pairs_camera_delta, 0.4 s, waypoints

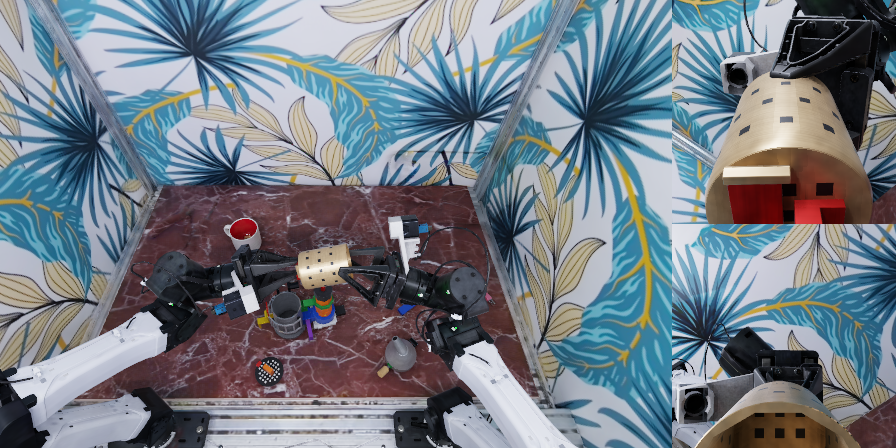R 18 68 579, -95 -31 -4, 6 -31 95, 65. L -75 77 595, 98 -19 -10, 21 93 29, 21. Camera 883, 1 -62 -78

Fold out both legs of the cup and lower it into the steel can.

R: position x=+0 y=+0 z=+0 rotation rx=+0.1 ry=+0.0 rz=+0.0 grip=-14 | L: position x=+0 y=-1 z=-1 rotation rx=+0.0 ry=-0.1 rz=-0.2 grip=-18
